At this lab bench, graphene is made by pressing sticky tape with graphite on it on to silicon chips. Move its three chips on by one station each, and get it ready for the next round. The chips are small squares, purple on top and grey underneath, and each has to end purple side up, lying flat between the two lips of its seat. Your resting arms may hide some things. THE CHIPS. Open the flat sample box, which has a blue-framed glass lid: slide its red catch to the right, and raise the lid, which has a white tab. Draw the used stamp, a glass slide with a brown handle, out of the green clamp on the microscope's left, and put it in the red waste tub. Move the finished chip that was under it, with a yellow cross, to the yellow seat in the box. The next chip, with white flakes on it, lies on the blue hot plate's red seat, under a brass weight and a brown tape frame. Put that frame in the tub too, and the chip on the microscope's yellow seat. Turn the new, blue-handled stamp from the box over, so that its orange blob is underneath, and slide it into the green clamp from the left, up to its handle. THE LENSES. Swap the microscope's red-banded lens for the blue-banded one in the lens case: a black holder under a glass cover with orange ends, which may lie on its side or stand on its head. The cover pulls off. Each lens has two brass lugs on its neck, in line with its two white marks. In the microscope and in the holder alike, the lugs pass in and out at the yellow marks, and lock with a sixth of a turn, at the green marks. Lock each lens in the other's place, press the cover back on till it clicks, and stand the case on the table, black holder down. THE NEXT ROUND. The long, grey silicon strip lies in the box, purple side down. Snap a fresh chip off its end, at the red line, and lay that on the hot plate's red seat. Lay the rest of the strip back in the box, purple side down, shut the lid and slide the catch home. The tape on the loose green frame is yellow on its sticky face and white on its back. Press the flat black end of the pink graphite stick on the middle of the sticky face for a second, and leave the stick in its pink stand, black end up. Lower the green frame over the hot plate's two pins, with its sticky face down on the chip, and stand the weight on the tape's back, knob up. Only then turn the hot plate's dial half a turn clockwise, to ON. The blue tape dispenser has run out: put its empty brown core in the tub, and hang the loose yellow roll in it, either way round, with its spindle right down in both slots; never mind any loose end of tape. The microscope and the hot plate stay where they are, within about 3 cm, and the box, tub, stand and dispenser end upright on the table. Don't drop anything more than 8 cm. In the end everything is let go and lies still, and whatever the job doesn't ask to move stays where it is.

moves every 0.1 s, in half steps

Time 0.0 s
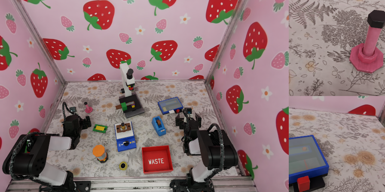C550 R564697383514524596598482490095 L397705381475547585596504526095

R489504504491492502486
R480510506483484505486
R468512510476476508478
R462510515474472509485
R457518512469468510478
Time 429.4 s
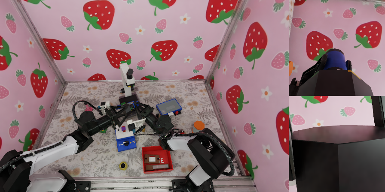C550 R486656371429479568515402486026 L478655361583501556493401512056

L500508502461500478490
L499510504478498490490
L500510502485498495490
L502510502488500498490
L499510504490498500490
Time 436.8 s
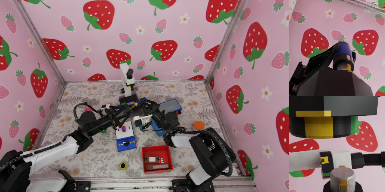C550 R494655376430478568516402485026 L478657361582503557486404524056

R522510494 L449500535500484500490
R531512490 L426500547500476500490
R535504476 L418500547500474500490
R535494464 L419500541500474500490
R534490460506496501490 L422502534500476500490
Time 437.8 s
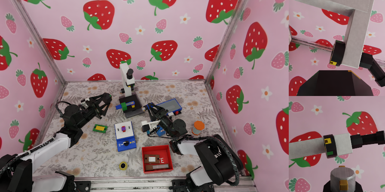C550 R503658371433477571523403490026 L449655380559502581479404518056

R506494501486514532490 L424510536498476502490
R509494506483516537490 L450510525498484502490
R513494509480520543490 L477506512498492500490
R515492509479522547490 L493500503
R517492509476524548490 L493498503
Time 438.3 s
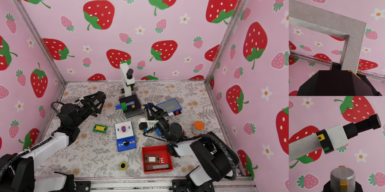C550 R503658371445472579543410498026 L442657384553503585477404517056

R518494512476524550490 L493498503
R518494512476524550490 L493498503
R517494516476524550490 L493498503
R515488515476526550490 L493498503
R496482540480524553490 L493500503
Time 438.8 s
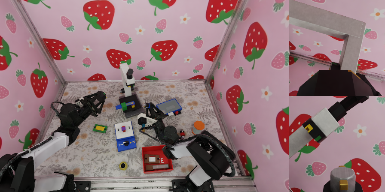C550 R504657372463472588566425504026 L442657384553503585477404517056

R478486561482524553490 L494500501
R479498557485518538490 L494500501
R471508554487516538490 L493500503
R464508552486516542490 L493500503
R463506544489512535490 L494500501
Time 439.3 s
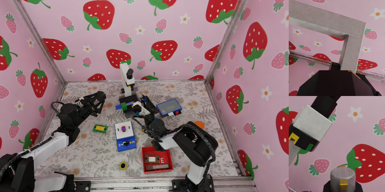C550 R497658384479472594583444502026 L442657384553503585477404517056

R462512541491514537490 L494500501
R459522543488516540490 L493500503
R465520536490512533490 L493500503
R459528531491512535490 L494500501
R459536533491516539490 L494500501
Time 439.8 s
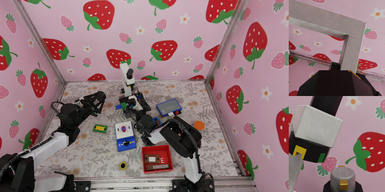C550 R490661392493474596593464497026 L442657384553503585477404517056

R446548537490516543490 L493500503
R448552527490514541490 L493500503
R462546517491514537490 L494500501
R478528510493510525490 L494500501
R480528506494510519490 L493500503
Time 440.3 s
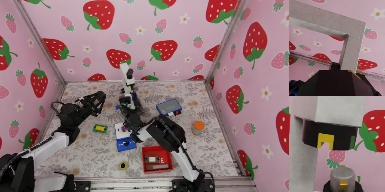C550 R482669397506477597599486491026 L442657384553503585477404517056

R481528504495508515490 L493500503
R473534503495506513490 L493500503
R473534501496504511490 L494500501
R478526500496504511490 L494500501
R478520500498504512490 L494500501
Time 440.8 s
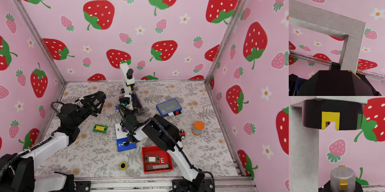C550 R480673399512479597599494487026 L442657384553503585477404517056

R478520500498504510490 L494500501
R476524499497504507490 L494500501
R480522498497502506490 L494500501
R482516497 L496500501
R485510495
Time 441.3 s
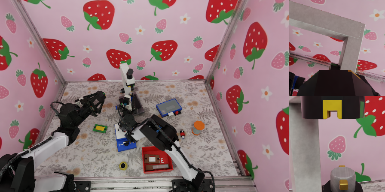C550 R479675399515480597599499485026 L441657384552503585477404517056

R485510495
R485510495
R485510495
R485510495
R483510495
R483510495
R485510495
R483510495
R483510495
R485510495
R485510495
R483510495
R483510495
R485510495
R485510495
R485510495
R485510495
R485510495
R484508497
R490506498
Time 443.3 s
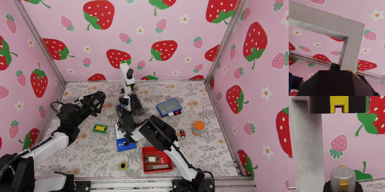C550 R477676399514481597599500485026 L441657384552503585477404517056

R496502501
hold
hold
R505502517
R510502534496502497490
R509502547494502497490
